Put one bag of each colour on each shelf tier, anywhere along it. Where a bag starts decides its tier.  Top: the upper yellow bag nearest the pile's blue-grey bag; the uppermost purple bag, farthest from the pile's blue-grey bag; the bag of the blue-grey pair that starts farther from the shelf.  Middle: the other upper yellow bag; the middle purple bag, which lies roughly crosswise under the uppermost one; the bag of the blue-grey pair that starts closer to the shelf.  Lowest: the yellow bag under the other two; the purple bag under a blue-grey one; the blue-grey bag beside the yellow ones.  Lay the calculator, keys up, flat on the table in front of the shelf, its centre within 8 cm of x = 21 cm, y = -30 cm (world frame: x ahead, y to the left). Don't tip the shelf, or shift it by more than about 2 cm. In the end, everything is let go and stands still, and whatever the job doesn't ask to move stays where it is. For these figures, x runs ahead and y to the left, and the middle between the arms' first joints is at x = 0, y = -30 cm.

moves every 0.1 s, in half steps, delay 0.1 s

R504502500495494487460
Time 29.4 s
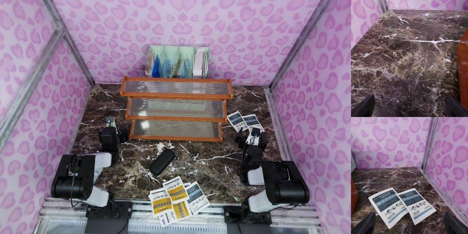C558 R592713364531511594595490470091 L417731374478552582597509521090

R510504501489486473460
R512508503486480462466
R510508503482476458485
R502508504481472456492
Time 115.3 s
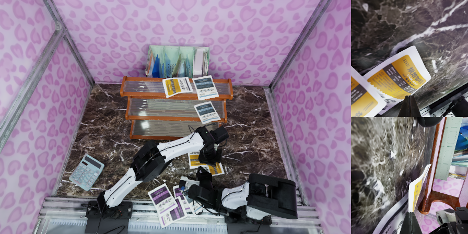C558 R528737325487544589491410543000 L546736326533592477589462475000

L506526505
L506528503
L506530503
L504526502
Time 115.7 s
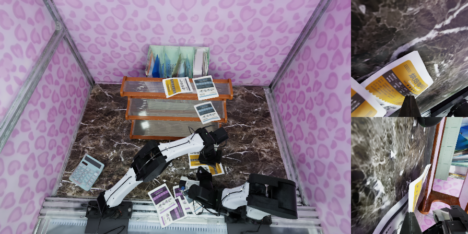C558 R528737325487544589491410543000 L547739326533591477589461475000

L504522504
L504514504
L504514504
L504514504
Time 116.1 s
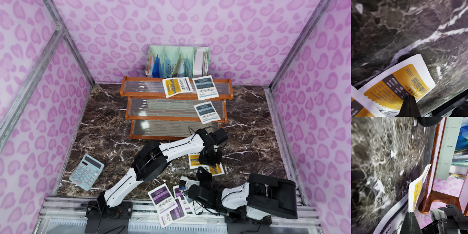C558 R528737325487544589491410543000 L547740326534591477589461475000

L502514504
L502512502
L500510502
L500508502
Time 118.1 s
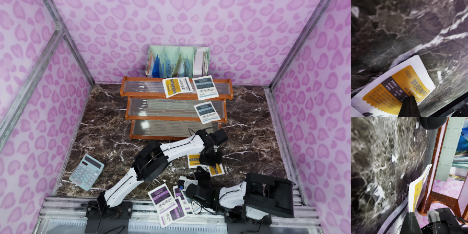C558 R526737326488545588488411544000 L548741326535591478589461477000

R461472504501500508500 L496502500
R474476503503502508500 L496502500
R476474501503502508500 L496502500
R474470501505502511500 L496504500
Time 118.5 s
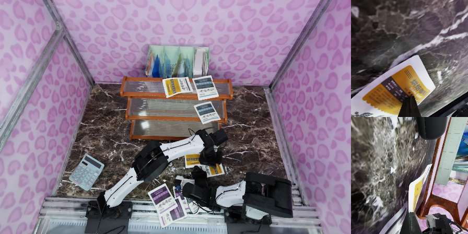C558 R524737326488547587486412546000 L548741326535591478589461477000

R470466503505504513500 L496502500
R468462503507504513500 L496502500
R469462505507504513500 L496502500
R475464505507504513500 L496502500
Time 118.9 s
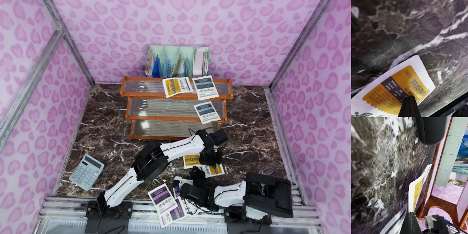C558 R521736325488548587485413547000 L548741326535591478589461477000

R483468506509504513500 L496502500
R483468506509504513500 L496502500
R481468506508504515500 L496502500
R483468506508504515500 L496502500
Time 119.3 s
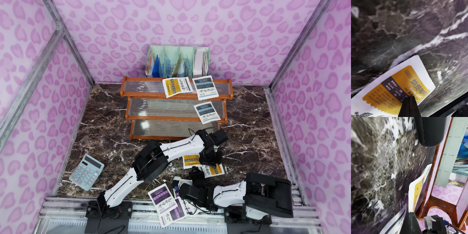C558 R521736325488549587485413547000 L548741326535591478589461477000

R483468508509504513500 L496502500
R489474507507504511500 L496502500
R493482505505504507500 L496502500
R498490504504502504500 L496502500
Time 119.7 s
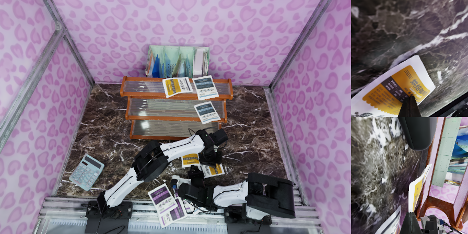C558 R519733326487546588489411545000 L548741326535591478589461477000

R498496502 L496502500
L496502500
L496502500
L496502500
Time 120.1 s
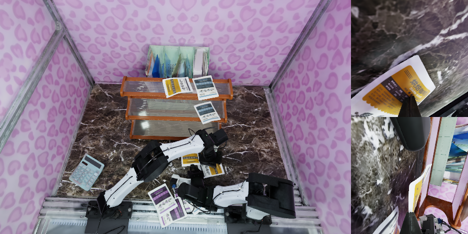C558 R519732326487544589491410544000 L548741326535591478589461477000

L496502500
L495466510500500502536
L494428521500500502536
L479402530506506505523
L463388528509514507500
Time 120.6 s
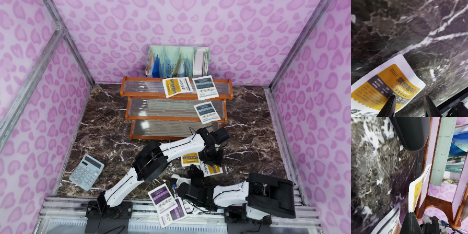C558 R519732326487544589491410544000 L549737328534591478589461476036

L447380529519524506500
L437382527526534505500
L425386520531540507500
L425368520534544502500
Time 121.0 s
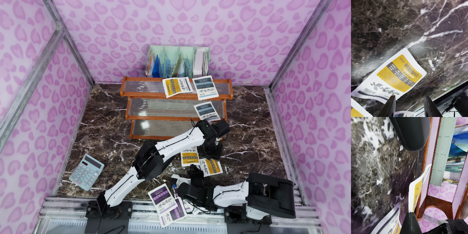C558 R519732326487544589491410544000 L542729331525595482587470462036

L448370519529534495500
L450362521531534489500
L444368520533536491500
L426376512537542494500
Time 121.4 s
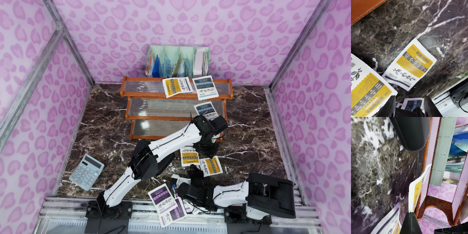C558 R519732326487544589491410544000 L535718333521597490579477443036

L417382509539544496500
L411394503541546496500
L415402503541546494500
L414416497543546493500
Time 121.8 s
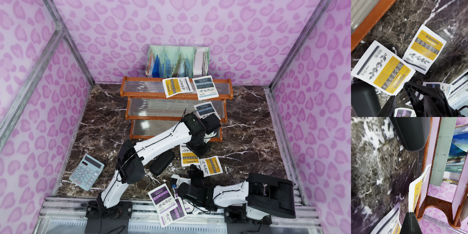C558 R519732326487544589491410544000 L524710332517599498567487427036

L418426495543546491500
L447434502534534487500
L454436501536534486500
L450444497536536488500
